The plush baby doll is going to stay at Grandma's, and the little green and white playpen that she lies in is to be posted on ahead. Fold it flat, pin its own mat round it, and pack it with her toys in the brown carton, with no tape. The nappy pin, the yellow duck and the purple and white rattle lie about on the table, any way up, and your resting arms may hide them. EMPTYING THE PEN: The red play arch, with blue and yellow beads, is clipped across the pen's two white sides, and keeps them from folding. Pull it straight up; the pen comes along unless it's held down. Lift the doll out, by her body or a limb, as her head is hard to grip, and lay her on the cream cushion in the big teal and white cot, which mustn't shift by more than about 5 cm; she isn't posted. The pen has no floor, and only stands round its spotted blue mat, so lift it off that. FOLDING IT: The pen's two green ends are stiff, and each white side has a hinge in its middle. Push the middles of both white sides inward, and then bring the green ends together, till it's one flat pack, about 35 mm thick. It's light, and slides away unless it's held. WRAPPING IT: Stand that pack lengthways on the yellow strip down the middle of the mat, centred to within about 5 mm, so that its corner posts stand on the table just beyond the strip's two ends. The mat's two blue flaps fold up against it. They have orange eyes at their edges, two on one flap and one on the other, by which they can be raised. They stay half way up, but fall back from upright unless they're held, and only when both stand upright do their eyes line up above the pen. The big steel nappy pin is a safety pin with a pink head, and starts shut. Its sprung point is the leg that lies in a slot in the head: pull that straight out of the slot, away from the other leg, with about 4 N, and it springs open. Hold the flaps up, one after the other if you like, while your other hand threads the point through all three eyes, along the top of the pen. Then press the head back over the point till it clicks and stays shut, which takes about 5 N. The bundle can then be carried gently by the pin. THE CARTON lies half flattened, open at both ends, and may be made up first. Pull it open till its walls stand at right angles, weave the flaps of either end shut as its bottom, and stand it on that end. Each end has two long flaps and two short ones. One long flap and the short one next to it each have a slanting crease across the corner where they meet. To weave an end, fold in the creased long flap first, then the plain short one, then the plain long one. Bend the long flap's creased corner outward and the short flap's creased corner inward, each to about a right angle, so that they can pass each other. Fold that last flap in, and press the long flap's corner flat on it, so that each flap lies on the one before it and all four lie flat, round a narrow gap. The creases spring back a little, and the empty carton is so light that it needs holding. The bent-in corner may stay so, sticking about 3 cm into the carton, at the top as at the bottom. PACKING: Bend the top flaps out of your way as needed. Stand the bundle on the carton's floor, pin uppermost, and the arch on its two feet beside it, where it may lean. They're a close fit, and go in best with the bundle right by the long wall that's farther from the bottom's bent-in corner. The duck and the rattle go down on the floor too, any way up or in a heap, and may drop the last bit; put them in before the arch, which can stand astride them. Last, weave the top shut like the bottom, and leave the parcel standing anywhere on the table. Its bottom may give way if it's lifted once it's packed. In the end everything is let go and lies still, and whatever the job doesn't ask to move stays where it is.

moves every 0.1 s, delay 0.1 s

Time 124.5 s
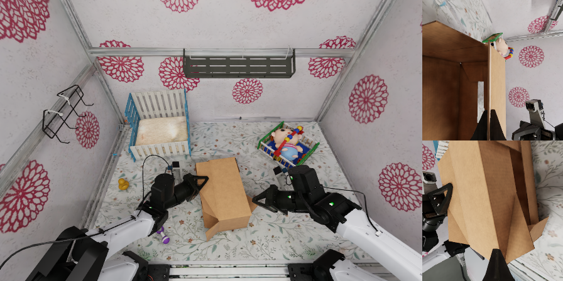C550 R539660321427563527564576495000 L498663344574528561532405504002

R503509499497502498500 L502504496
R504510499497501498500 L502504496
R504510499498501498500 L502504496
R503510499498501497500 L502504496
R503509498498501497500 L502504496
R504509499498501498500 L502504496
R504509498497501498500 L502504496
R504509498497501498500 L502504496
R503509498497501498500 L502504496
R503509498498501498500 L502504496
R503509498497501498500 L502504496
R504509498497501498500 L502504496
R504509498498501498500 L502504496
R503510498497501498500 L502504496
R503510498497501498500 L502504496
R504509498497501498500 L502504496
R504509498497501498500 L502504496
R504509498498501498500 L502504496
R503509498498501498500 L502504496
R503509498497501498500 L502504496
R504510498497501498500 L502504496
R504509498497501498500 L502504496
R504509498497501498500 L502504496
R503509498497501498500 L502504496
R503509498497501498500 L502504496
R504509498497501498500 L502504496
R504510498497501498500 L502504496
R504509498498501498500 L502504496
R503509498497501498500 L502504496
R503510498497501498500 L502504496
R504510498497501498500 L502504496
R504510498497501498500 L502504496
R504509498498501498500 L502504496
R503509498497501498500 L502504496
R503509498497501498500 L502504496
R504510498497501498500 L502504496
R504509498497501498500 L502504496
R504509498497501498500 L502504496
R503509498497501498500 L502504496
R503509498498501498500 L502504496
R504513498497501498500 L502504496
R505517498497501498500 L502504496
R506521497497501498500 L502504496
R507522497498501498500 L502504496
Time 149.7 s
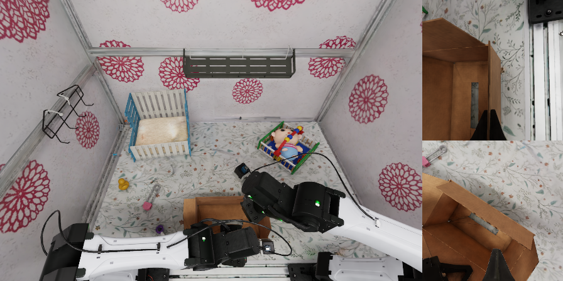C550 R529643314468583545581499559000 L529668291548582530502534406002

L501495502
L502496502
L502497502
L502498502
L502498502
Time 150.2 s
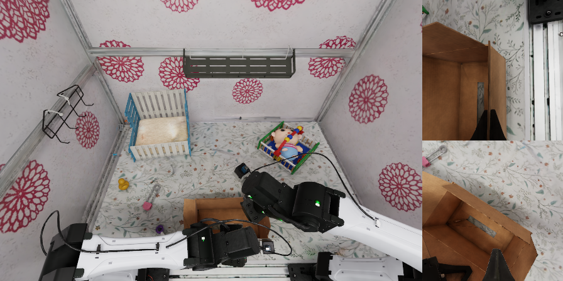C550 R529642314468583545581499559000 L528667291549582530502534406002

L502498502
L502498502
L502498502
R499505500499492498500 L502498502
R499509499498484497500 L502498502
R499513497497477496500 L501498502
R499518495496474495500 L501499502
R498520493495471494500 L501499502
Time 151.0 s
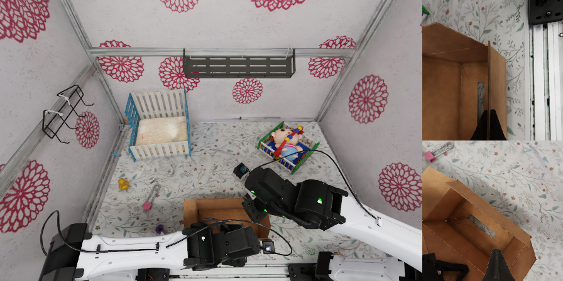C550 R529643315464584541574499567000 L529667291549582530502534406002

R497520492495469494500 L501499502
R497521492495468494500 L501499502
R496523491495468494500 L501499502
R496525490494468493500 L501499501
R496527490494468493500
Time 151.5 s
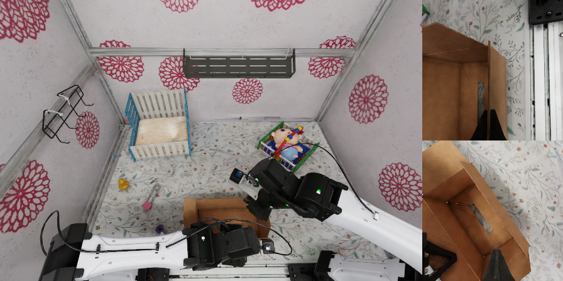C550 R529647314458586527550497587000 L529667291549582531502534406002

R497527490493469493500
R499527489493470493500
R500532489493477495500
R501535489494484497500
R501539490494491498500
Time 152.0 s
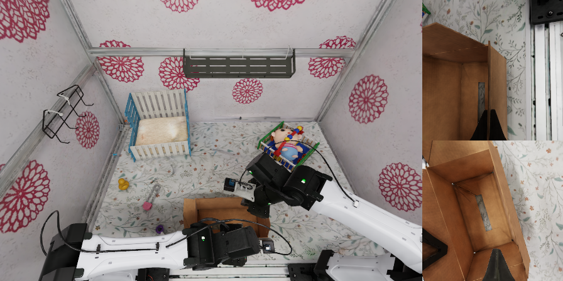C550 R528654314458590513522497598000 L528667291549582531503534406002

R500539493495494499500
R498524501496496501500
R497513506497497501500
R497505510497497501500
R497504510496497500500
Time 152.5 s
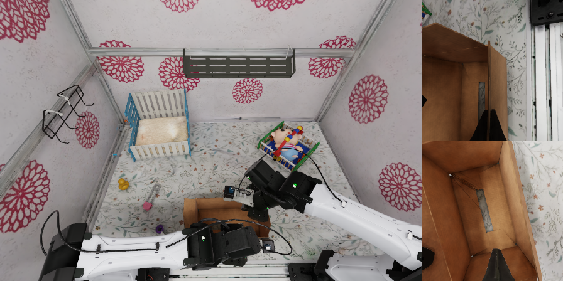C550 R529662313459591510518498598000 L529667291549581531503534406002

R497497514496497501500
R497491517496497501500
R499492520495496500500
R500496520494496499500
R501504520494496499500
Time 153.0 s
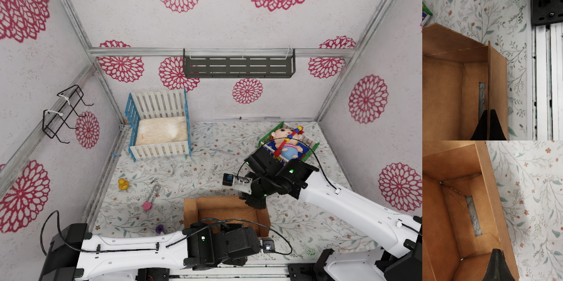C550 R527658323458590511519496598000 L529667292549581532503535406002

R501509521494496499500
R501515521495496499500
R500519521495497499500
R500525519495497499500 L500502498504500501498
R499525517496497500500 L499502497507500501498
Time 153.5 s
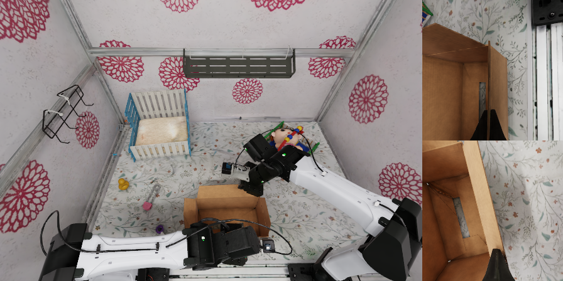C550 R527660333459591509518498598000 L529667292549581532503535407002

R498522514497497501500 L499502497508500501498
R498521509497497501500 L499504496509499500498
R498521506497497501500 L499506496509499500498
R499523504497498501500 L498506496509499500498
R501525503496498500500 L499505498507499500498
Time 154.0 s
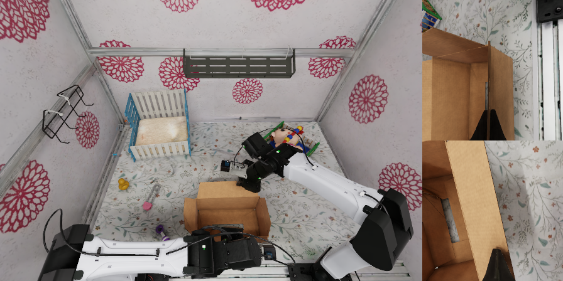C550 R527664337458590509517498599000 L529666291548577541502546411002

R502522500495499499500 L498505497510499500498
R502519499494498499500 L498506497513499500498
R503518497494498499500 L498507496515499500498
R503517497494499499500 L499506499517498500498
R503516496494499499500 L499506501518498500498
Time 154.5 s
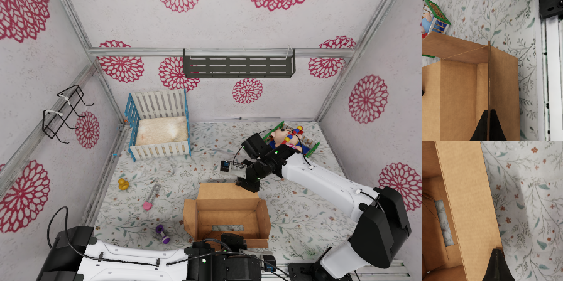C550 R526666339457590510516497599000 L529667289549571551501558418002

R503517495494499499500 L499507502519498500498
R503517495494499499500 L499508503519497500498
R504517495494499499500 L500507504519497500498
R504517494493499499500 L500506505515497500498
R504517494493499498500 L499505506510497500498
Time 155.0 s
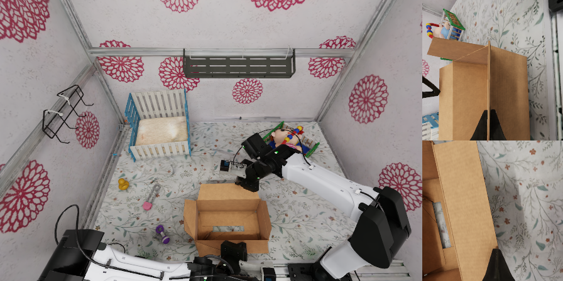C550 R526666339457590511516496599000 L529667287549560563500573431002

R504517493493499498500 L499505505506497500498
R504517493493499498500 L498505505504497500498
R504517493493499498500 L498507504504498501498
R504517493493499498500 L498507504503498501498
R504517493493499498500 L498507504503498501498
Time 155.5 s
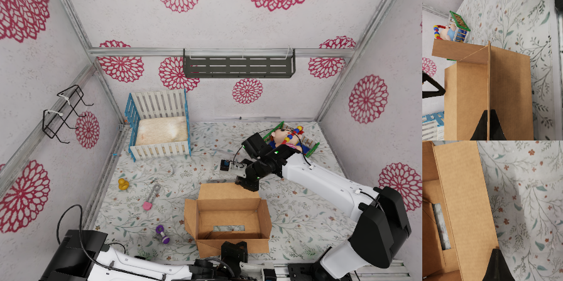C550 R526666340457589511517496599000 L529667288550556566501576434002

R504516493493499498500 L498508503503498501498
R504514492493498499500 L498507503503497501498
R504514492494498499500 L498508503502497501498
R504514492494498499500 L497507503502497500498
R503514492494499498500 L497507503502497500498
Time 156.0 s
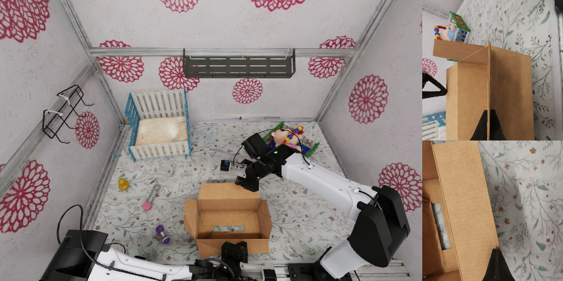C550 R526667340457590511517496599000 L529667288550556566501576435002

R503513492494499498500 L497507503502497500498
R503512492494499498500 L497507503502497500498
R504512492494499498500 L497507503502497500498
R504513492494499498500 L497507503502497500498
R503512492494499498500 L498507504502497501498
R503512492494499498500 L497506503
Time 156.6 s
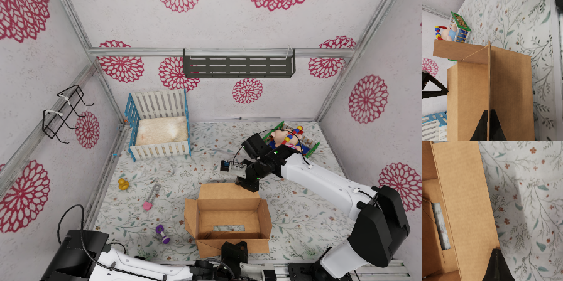C550 R526667340457590511516496599000 L529667288549555567501577436002

R504513492494499498500 L497505503
R504512492494499498500 L497503502
R504513492494499498500 L497503502
R504513492494499498500 L497503502
R504513492494499498500 L497503502
R504512492494499498500 L497503502
R504512492494499498500 L497503502
R503512493494499498500 L497503501
R503511493494499498500 L497503501
R504511493494499498500 L497503501
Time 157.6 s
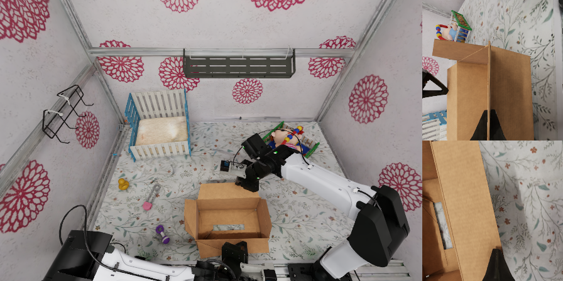C550 R526668340457590510516497599000 L529668288549555568502577437002

R504510493494499499500 L497503501
R504509493495499499500 L497503500
R504509493495499499500 L497503500
R504509493495499498500 L497503501
R504509493495499498500 L497503501
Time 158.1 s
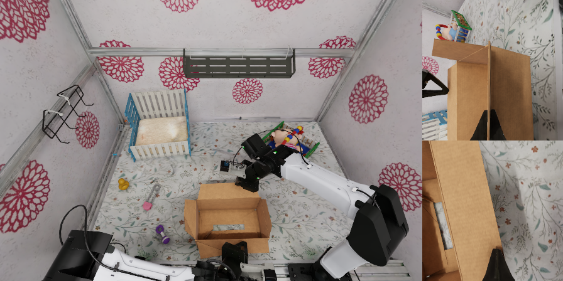C550 R526668340457590510516497599000 L529668288549555568502577436002

R510504496495504499525 L497503501500500501538
R517498499496510499525 L497503501500500501538
R522492503496515499518 L498502500500500501526
R524485505498518500500
R523480505500518500500 L493493489
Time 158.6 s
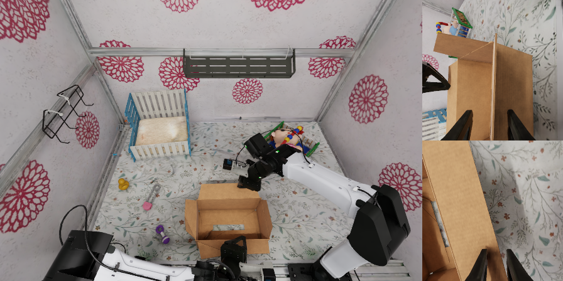C550 R530668341459590510524500597024 L529668289548554569504577436039

R522480504500517500500 L485485479
R519483503500515500500 L480480473500502503500
R519484504500515500500 L477471471
R519482505500516501500 L473467474499499501500
R517482505501514501500 L473474481
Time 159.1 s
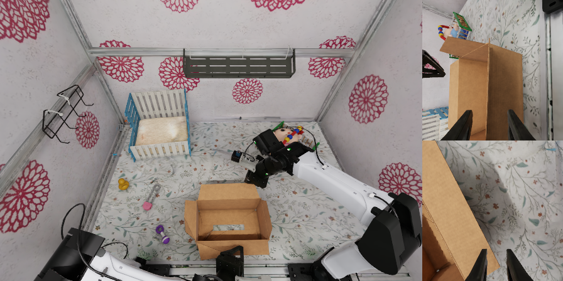C550 R536664343462591518542499591024 L525663279550554568504577436040

R518479506501516501500 L470478493497492500500
R519476507502517501500 L469480504494487498500
R522472509502519501500 L469479509490483495500
R523469511503520502500 L469477511488481492500
R524469511503521502500 L469478511486481491500
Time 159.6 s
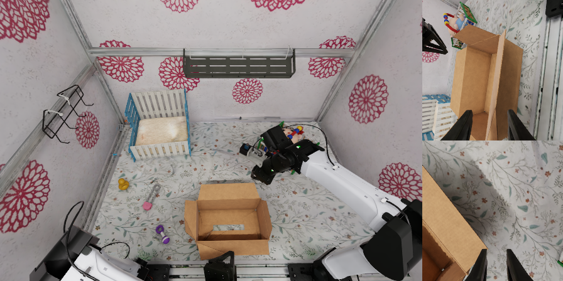C550 R542660346466591524556499583024 L518657276546556569514572432040

R524471510503521502500 L469480512485480492500
R524472509503521501500 L469482511485481492500
R524472509503521501500 L468483511484480493500
R524471509503521501500 L467484511484480493500
R524471509503521501500 L467484511483480493500
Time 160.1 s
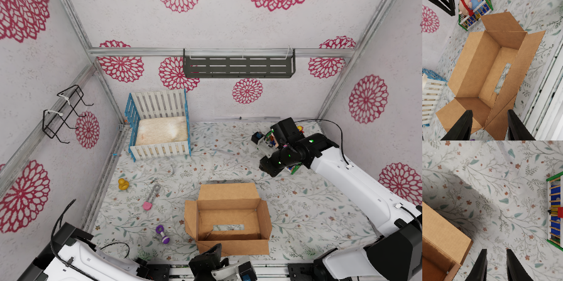C550 R551652351474590534576497565024 L510648280538560570546554429040

R525471509503521501500 L466484510483481493500
R525472508503521501500 L466484510483481493500
R526477508503521501500 L466484509483481494500
R526483508502521501500 L466485509483481494500
R526489508502521501500 L466485508483482494500
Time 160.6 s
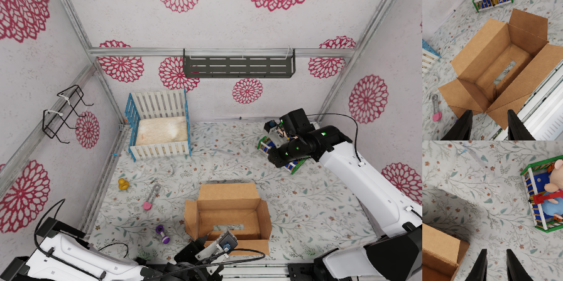C550 R558645355481589541588497547024 L503642283532566567569532435040

R525491509503521501500 L466486508483482494500
R524494510503521501500 L466485507482482494500
R524496511504521501500 L466486506482482494500
R525502512504521501500 L465494505482482496500
R525509513504522500500 L465502504482483497500
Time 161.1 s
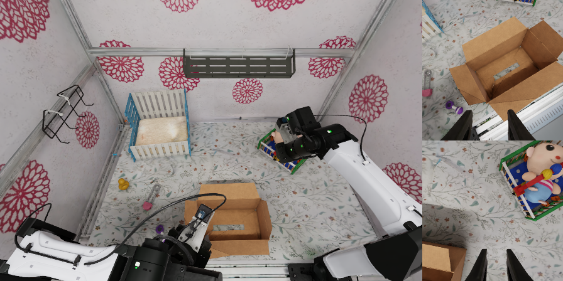C550 R567644358492589545597497523024 L494635288526574561589506455040

R525515513503522500500 L465512504482482499500
R524516514504522500500 L466518503482482500500
R525516516505522500500 L465528502481482502500
R525518516505522500500 L466535501480483503500
R525519517504522500500 L468537500480483502500
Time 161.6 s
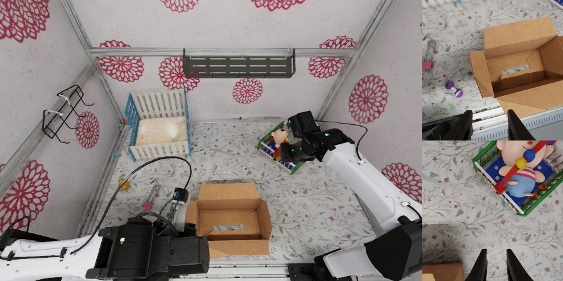C550 R575651361504588547600496499024 L483640293515583553598493483040

R524519517504521500500 L472536499480483500500
R525519517504521500500 L475535498480484499500
R525519516504522500500 L477534498480484498500
R525519516504522500500 L479534498480485497500
R525519515504522499500 L480533497481486497500
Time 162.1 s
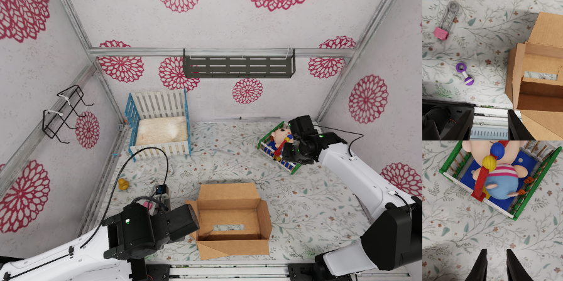C550 R583659365515588546597497475024 L471654298501592538598492517040

R526520514504522499500 L481533497481487496500
R527519514504522499500 L482532497481488496500
R527519514504522499500 L483532498481488495500
R527520513504522499500 L484532498481488495500
R525519512504521498500 L486530498482489494500
